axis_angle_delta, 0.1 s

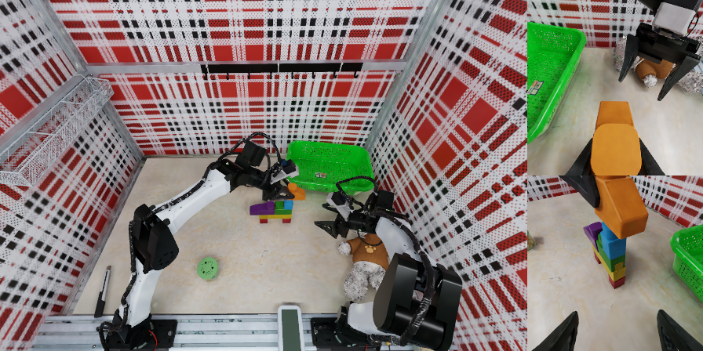R 314 -264 152, 46 78 -42, 86 -51 -1, 71. L 368 -155 214, -4 -86 -52, -100 2 5, 31. Camera -52 -69 805, 64 0 -77, -1 -100 -1

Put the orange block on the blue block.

right position: 0.0 0.0 0.0; rotation: -0.86 0.47 -0.20 0.2; gripper: 7.1
left position: 0.0 0.0 -0.3; rotation: 0.82 0.46 0.33 0.5; gripper: 0.0
